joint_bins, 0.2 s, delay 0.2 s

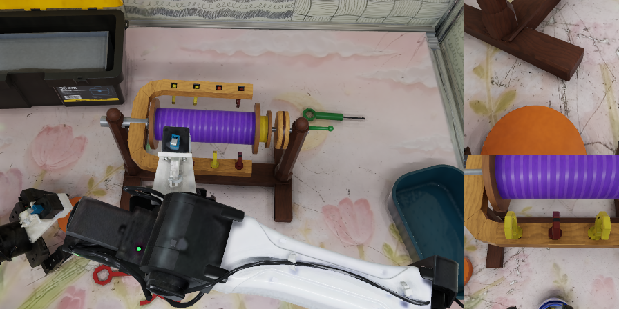R joints 74 106 113 -81 40 70, 210 37 260, 66 2 -75, -2 -100 -4, 27. L joints 20 75 20 -12 52 72, 243 247 42, 49 -68 -55, -85 -52 -11, 87. Camera -3 -11 843, 43 -4 -90, -1 -100 4

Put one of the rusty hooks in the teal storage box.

128 129 129 127 127 127 76 122 122 123 150 133 134 255
